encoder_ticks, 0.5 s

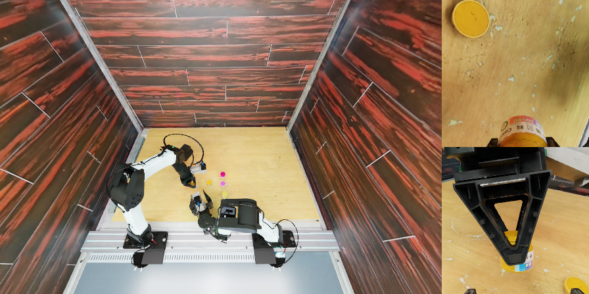R joints 82 123 36 81 60 -2, 198 65 87, 93 37 -6, 38 -92 12, 62. L joints -26 107 77 -65 27 40, 256 96 83, -27 -37 -89, -85 -34 39, 31. Camera -112 -56 884, 62 0 -79, 0 -100 0
2979,3452,2459,2971,2731,2029,62,1749,3265,2928,1312,2350,2506,31

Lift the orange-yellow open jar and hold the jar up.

2979,3452,2459,2971,2731,2029,62,1745,3241,2913,1304,2373,2512,18
